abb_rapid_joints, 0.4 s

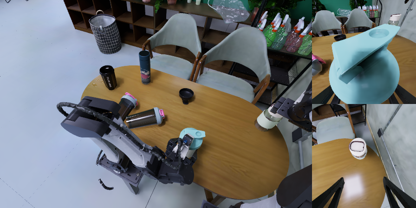R joints -8 94 88 -50 5 7, 416 -306 225, 54 -17 -82, -29 -96 0, 87. L joints -83 77 20 10 -63 -41, 181 5 104, 92 -20 -33, -22 -98 -2, 81. Camera -119 3 714, 56 28 -78, 46 -89 0
T_ROB_R: MoveAbsJ [-7.6,93.5,87.9,-50.0,5.4,7.5], vmax, fine, tool0;
T_ROB_R: g_MoveTo 86.7;
T_ROB_L: MoveAbsJ [-82.5,76.6,20.5,10.5,-62.7,-41.2], vmax, fine, tool0;
T_ROB_L: g_MoveTo 80.7;

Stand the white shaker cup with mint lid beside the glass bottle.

T_ROB_R: g_MoveTo 87.4;
T_ROB_L: MoveAbsJ [-82.6,69.9,25.7,-1.1,-63.5,-41.3], vmax, fine, tool0;
T_ROB_L: g_MoveTo 52.5;
